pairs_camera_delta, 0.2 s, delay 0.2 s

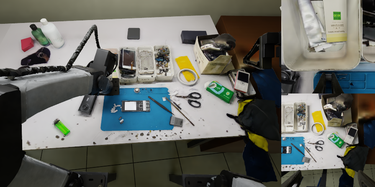R 293 -77 327, -1 0 100, 100 0 1, 93. L -131 -20 616, -1 7 100, 100 -1 1, 12. Camera 552, 0 -47 -88

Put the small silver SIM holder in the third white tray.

L: position x=+10 y=-14 z=-27 rotation rx=-0.3 ry=-0.1 rz=+0.0 grip=-12
